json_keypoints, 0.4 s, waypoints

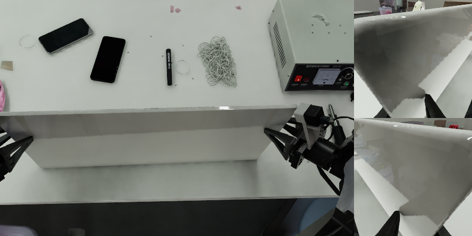R 291 -272 210, 66 70 -28, 72 -69 -1, 37. L 275 285 207, 70 -67 -26, -69 -72 1, 37. Camera -2 2 856, 44 -7 -90, -3 -100 6
{"right": {"points": [211.5, -356.1, 243.1, 270.2, -252.7, 210.2, 311.5, -292.0, 209.7]}, "left": {"points": [191.5, 365.0, 238.2, 255.2, 264.0, 207.4, 294.6, 305.2, 206.6]}}

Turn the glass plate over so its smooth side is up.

{"right": {"points": [270.0, -336.0, 255.2, 316.2, -225.6, 227.5, 354.7, -258.4, 211.5]}, "left": {"points": [254.6, 349.3, 250.3, 306.7, 241.6, 222.4, 342.7, 276.2, 205.9]}}
